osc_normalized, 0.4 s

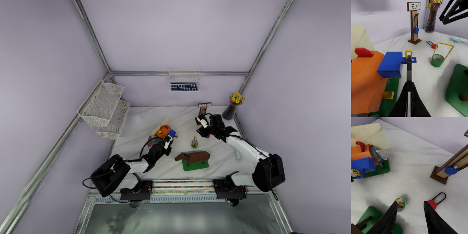R 343 -135 181, 56 42 -71, 60 -80 1, 49. L 270 83 112, 74 -58 -33, -63 -78 -5, 5. Camera -125 63 892, 63 -2 -77, -1 -100 1

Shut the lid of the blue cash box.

[0.006, -0.037, 0.026, -0.001, 0.006, -0.042, -0.04, 0.000, 0.000, 0.000, 0.000, 0.000, 0.000, 1.00]
